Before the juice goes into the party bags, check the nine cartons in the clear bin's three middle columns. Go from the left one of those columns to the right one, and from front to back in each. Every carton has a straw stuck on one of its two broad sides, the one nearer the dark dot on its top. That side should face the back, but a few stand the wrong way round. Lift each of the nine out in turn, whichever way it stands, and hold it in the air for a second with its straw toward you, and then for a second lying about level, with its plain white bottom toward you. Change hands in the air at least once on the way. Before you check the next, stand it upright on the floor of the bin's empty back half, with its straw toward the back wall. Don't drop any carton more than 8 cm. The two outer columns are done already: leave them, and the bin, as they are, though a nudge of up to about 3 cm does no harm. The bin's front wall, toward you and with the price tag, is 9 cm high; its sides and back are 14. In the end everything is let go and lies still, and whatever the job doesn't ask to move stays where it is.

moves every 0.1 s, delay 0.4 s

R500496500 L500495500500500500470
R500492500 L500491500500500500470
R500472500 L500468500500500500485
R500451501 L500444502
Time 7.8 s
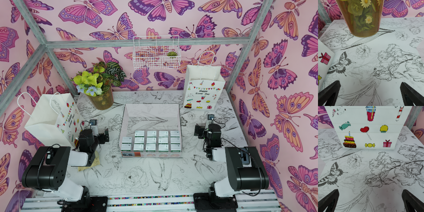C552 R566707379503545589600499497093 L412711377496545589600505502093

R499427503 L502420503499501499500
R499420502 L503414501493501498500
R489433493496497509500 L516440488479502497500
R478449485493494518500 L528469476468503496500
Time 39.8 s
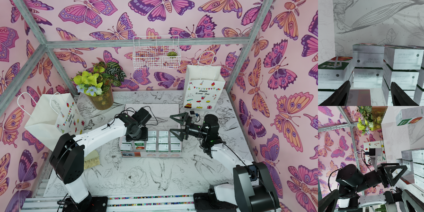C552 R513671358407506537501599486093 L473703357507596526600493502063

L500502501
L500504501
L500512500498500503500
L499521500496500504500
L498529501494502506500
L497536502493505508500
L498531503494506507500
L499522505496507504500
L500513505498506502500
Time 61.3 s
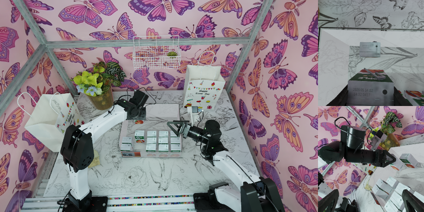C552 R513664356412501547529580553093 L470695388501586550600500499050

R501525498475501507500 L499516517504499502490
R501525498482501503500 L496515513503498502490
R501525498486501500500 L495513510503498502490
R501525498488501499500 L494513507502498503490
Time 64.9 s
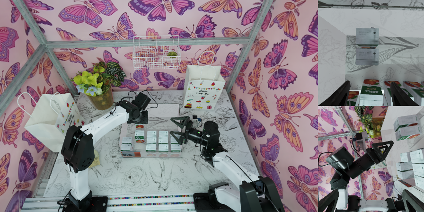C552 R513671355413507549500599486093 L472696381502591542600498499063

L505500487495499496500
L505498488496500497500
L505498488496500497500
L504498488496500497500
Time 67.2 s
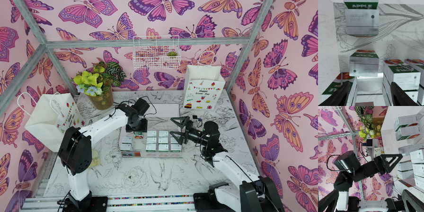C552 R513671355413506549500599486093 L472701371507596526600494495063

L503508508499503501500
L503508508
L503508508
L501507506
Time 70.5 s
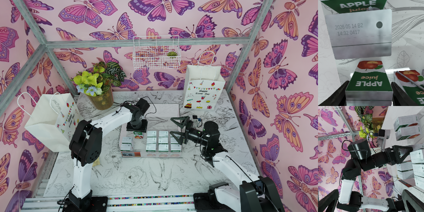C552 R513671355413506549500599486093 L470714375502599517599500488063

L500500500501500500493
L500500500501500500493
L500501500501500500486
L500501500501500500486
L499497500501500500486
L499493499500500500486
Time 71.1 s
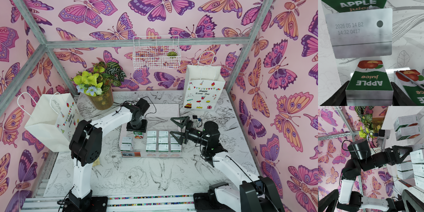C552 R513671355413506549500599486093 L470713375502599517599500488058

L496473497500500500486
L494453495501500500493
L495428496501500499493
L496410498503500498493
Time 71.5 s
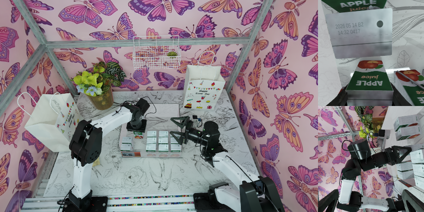C552 R513671355413506549500599486093 L470713375502599517599500488050

L497409495503499495490
L495421489502499494490
L500447475499496482490
L507463468499493470490
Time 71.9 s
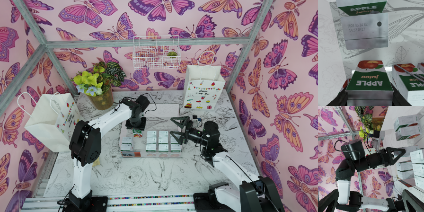C552 R513671355413506549500599486093 L470701375502599516599500488050

L519468462500490454490
L534463467503488441490
L547458475504488431490
L555453481504490426490
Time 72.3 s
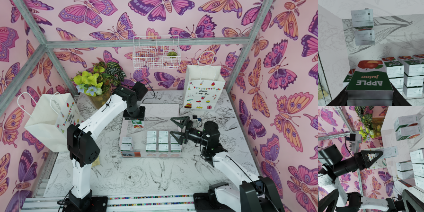C552 R513671355413506549500599486093 L471685373509598518599493490050

L556450486501493423490
L553444488500497422490
L544439496500501425490
L535436498501503427490
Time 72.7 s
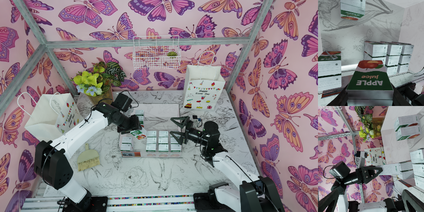C552 R513671355413506549500599486093 L473684358547586518587451507050

L524436498504505437490
L517438496506507446490
L512445494507508458490
L507452492508508468490
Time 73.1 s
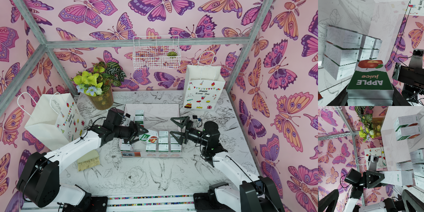C552 R513671355413506549500599486093 L484685354582553522548416523050

L504454492511508478490
L503455495513506484490
L502462496513505489490
L501470496511504491490
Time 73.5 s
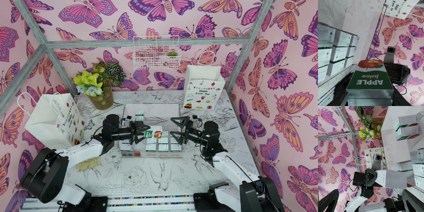C552 R513671355413506549500599486093 L488680355595522524515405529050

L500474496510504493490
L500476497510503494490
L500481498509502495490
L500484499508501496490
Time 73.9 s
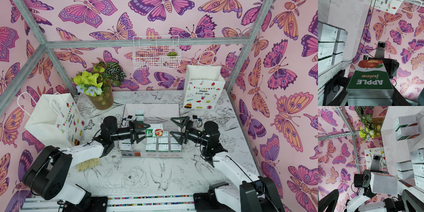C552 R513671355413506549500599486093 L489675354597511522505404527050

L500488500506500497490
L499492500503500499490
L499496501
L499498501
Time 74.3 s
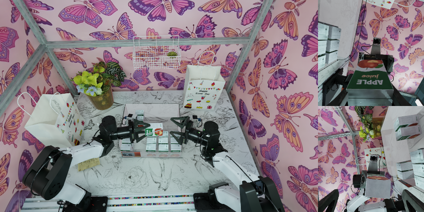C552 R513671355413506549500599486093 L489671354598506519502402522050

hold
hold
hold
R496500500500500500495
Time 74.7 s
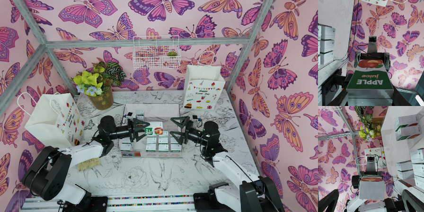C552 R513671355413506549500599486093 L489669353598503519500402518050

R493500500500500500495
R479500499500499500492
R465501497500497501492
R459501497499497501492
R461498501500499501492
R476493505502502502492
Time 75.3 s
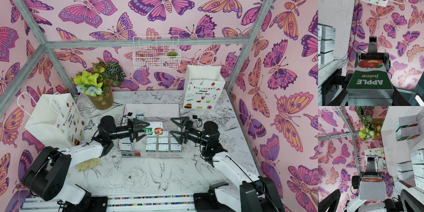C552 R512671355413506549500599487087 L489669353598504519500402519050

R487491507503503502492
R496493507502503501492
R497494505501502501492
R497495504501501501492
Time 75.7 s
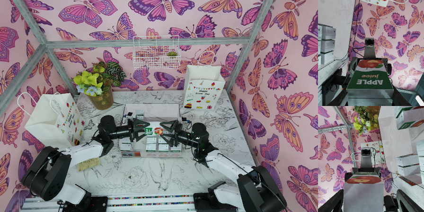C552 R500673352410508543502599485075 L489669353598504519500402519050

R497497503500500501492
R497497502500500501492
R497497502500500500492
R497498501500500500492
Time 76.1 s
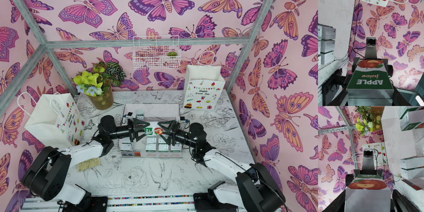C552 R498672353411507545501599486063 L489669353598504519500402519050

R498500501500500500492
R499501500500500500492
R499501500500500500495
R499501500500500500506
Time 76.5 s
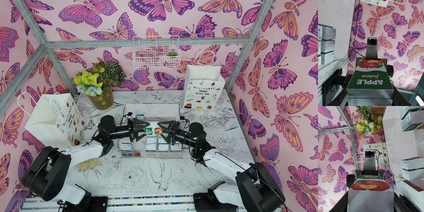C552 R498671353411506546500599487052 L489669354598504519500402519050

hold
R499501500499500500490 L500500499500500500540
L499500500500500500540
L487501500500500500529
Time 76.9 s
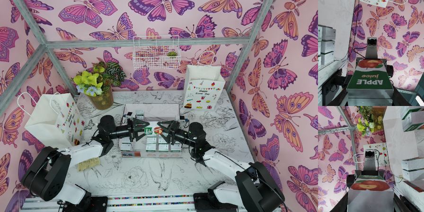C552 R498671354411506546500599487051 L488669354598504519500402518050

R502493500 L476507499498500501505
R502492500504500501490 L466508498
R502493500505500499490 L461510497497500501500
R502495501517502492490 L471511497497501501500
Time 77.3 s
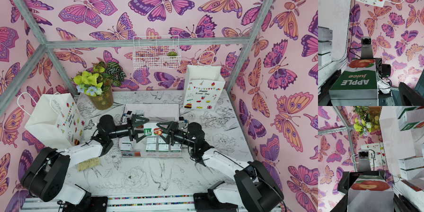C552 R497673353411508545501599484051 L488667354598502519499401516089

R501496501529503485490 L483513496496503502500
R500494504547505474490 L491518497495505502500
R499492504560506465490 L492519500495506503500
R499493507568507457490 L490519506496506502500
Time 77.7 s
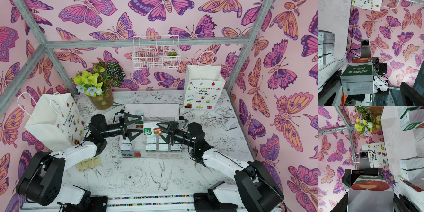C552 R497673353411508546501599486050 L478665356597501522498401514092

R501493510572509453490 L491518509496506502500
R502492512572509448490 L491518509497507502500
R502491513572510445490 L491516508498507502500
R502490514571509442490 L491515507498508502500
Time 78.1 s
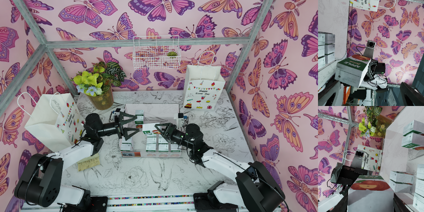C552 R496673354414509551525593525050 L474664356598500520498401511092

R502488515570509440490 L492515506498507501500
R502487516567509438490 L494517503497507501500
R501488516565509436490 L496518500497507501500
R502488514562509433490 L498516499497507501500
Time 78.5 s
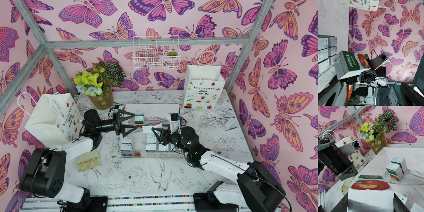C552 R495673356421512561560538570050 L471664360599500516498400509092

R503488512560509432490 L499514499498507501500
R504487509553509436490 L499515499498507501500
R505488508547508440490 L498516499497506501500
R505487508535507456490 L498517499497506501500
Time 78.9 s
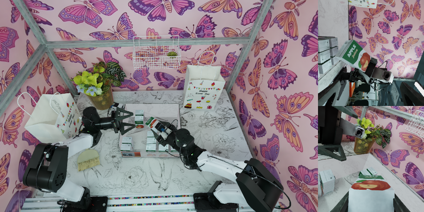C552 R494672358431515571559453566050 L470664361599499511499400505092

R505487507525506470490 L498516500497506501500
R503488506516504483490 L499516500497505501500
R501488504510502492490 L498516500496504501500
R500487503507501498490 L498516500495503501500
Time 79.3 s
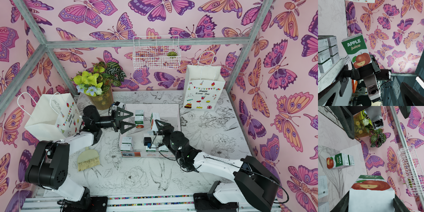C552 R494672359443516581514405528050 L470664361600499506499400501092

R499487503505501501490 L498516501494502501500
R499487503504501502490 L498516502493502501500
R498487503504501502490 L498514501494501501500
R498488502504501503490 L499509500496501501500
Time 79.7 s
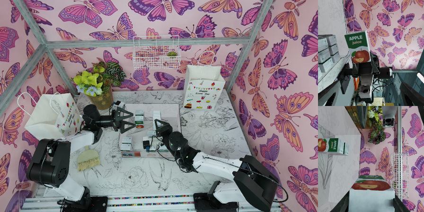C552 R495672360448516584493401515050 L470664361600499502499400498092

R499492501503500503490 L500505499
R499496500 L500504499
L500503499
L500502500
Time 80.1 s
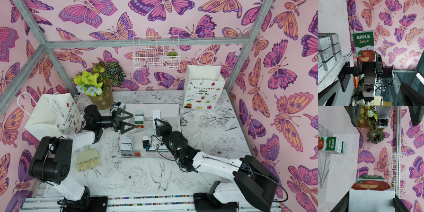C552 R495670361449514585492401512050 L470667361600499501499400501092

R500502499
R500503499
R500503499
R500503499
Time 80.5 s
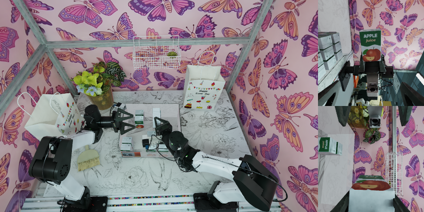C552 R495668361449511585495401510050 L470668361600499500499400503092

R500503499
R499503496499492499490
R498503493500485499490
R496503485500471499490
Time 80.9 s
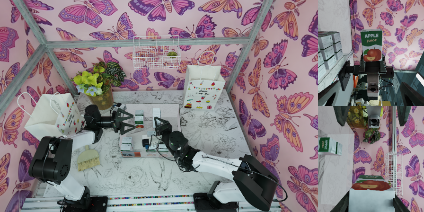C552 R494668361449511585495401510050 L470668361600500500500400503092

R496503478501460500490
R492500470503449501490
R485501461503441501490
R482500454504436502490
R481501451504434503490
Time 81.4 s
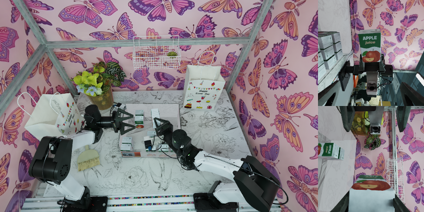C552 R495669360438511577494401510050 L470668361600500500500400503092

R485495454505441504490
R491490457506448505490
R496490465506463504490
R500494475503475502490
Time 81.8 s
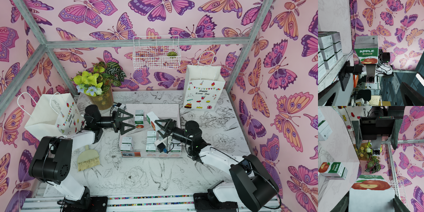C552 R494671356409510540493401507050 L470668361600500500500400503092

R503499484500486501490
R504502492498492499490
R503504498497496499490
R503505500496498498490
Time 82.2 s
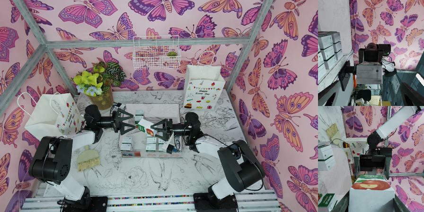C552 R490668348400503497497400499050 L470668361600500500500400503092

R502506502495500498490
R501505501496500498490
R500504501497500499490
R500502501
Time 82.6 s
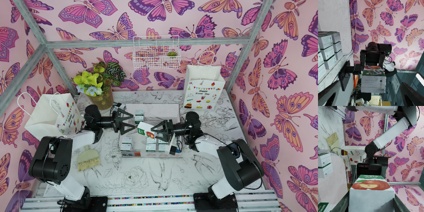C552 R490667345401502488499400496050 L470668361600500500500400503092

hold
hold
hold
hold
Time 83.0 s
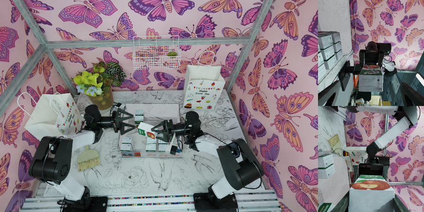C552 R491668345401502487498400498050 L470668361600500500500400503092

L503500498500500500495
L506500495500500500495
L518500487500500500492
L529501479500500500492
L537500473500501500492
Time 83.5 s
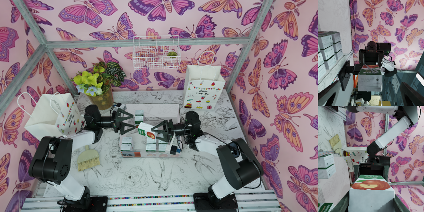C552 R491668345401503487498400499050 L470668361600500500500400503091

L536495474502499499492
L523493484502497499492
L512494492502496499492
L504494498501496499492
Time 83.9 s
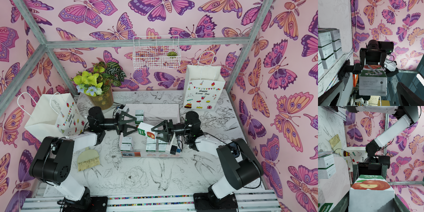C552 R491668345401503487497400500050 L475670357600500498500400505080

L501495499501497499492
L501495498500498499492
L500495497500499499492
L500496497500499500492
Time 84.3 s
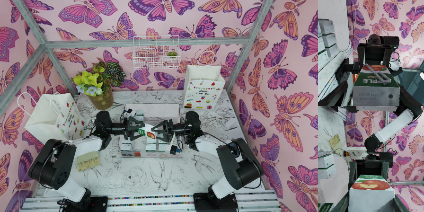C552 R491668345401503487497400500050 L483670352600501497501400504068

L500497497500499500492
L500499498499500500492
L501500499499500500492
L501500499499500500492
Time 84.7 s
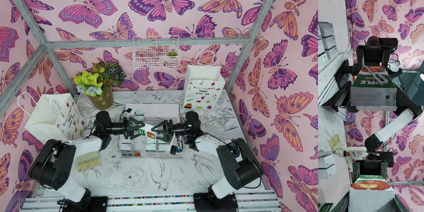C552 R491668345401503487497400500050 L483669352600500499500400503056

L501501499499501500495
R501500500500501500540 L501500499499501500490
R501500500500501500540
R511501496499500499529
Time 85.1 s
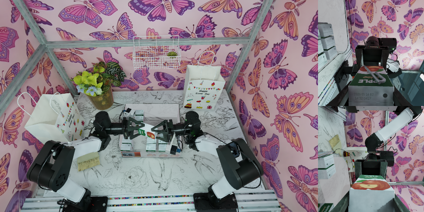C552 R491668345401503487498400500050 L483668352600500500500400502051

R521503492498500499505 L501498500
R532504486497500498500 L500498501
R538509478495499498500 L500498502
R533512485493501498500 L498498507503499502490
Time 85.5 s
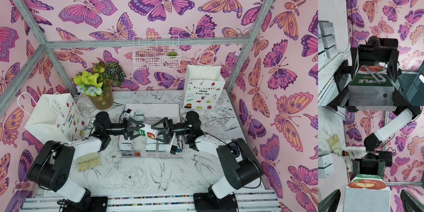C552 R491667345401502487499400497089 L483669352600500499500400505050

R527514495491503498500 L496498512503497504490
R523513518478510497500 L492498524507493516490
R523511535467517497500 L487497532512489527490
R522511552448525497500 L481499539517484542490
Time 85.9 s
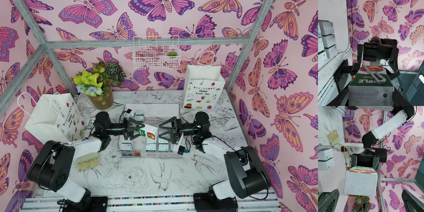C552 R501664344400501492499400493092 L483669352600500499500400505050

R520510565434532499500 L475510537518482555490
R515518563423536500500 L471529536515481567490
R511529558415537502500 L466540535513482576490
R509540546412539503500 L465552530509485580490
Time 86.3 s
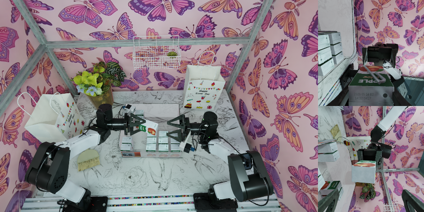C552 R509665351400502504498400507092 L483667359599513506513401500050

R509547536412540503500 L460562525504485581490
R511550521415542503500 L457559516500486575490
R513552511417544502500 L458543510501488568490
R517552498422547500500 L462526504501491550490
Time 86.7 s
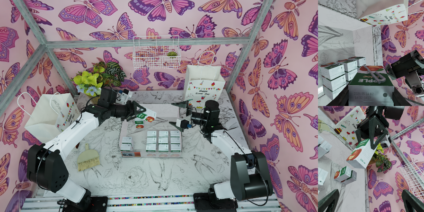C552 R514662371406512532510421560092 L481665374576556532562422489050

R518551487425548498500 L466516501502494536490
R515548471432548494500 L471523499501495523490
R512544459436548491500 L477533500500497515490
R513537447443547486500 L483549501500498510490
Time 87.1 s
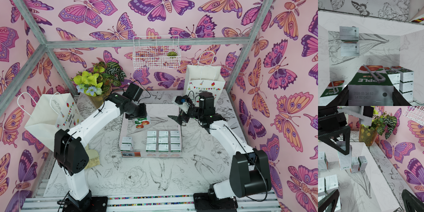C552 R516667381421539548543478588092 L477682380522590537597477497050

R517530440449547482500 L487557502500499507490
R525522440458544478500 L493548507502499504490
R530517441465541476500 L497537514504499502490
R531516453474532479500 L498524519505500502490
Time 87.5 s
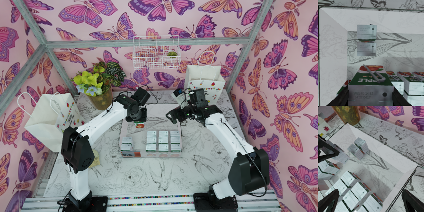C552 R517672376444569546576521561092 L472690379502593538600498500050

R528515463481524482500 L497520519504500503490
R523515474486515486500 L493517515502500504490
R516513482490509489500 L490517511501499504490
R510512487493505492500 L489515507501499505490
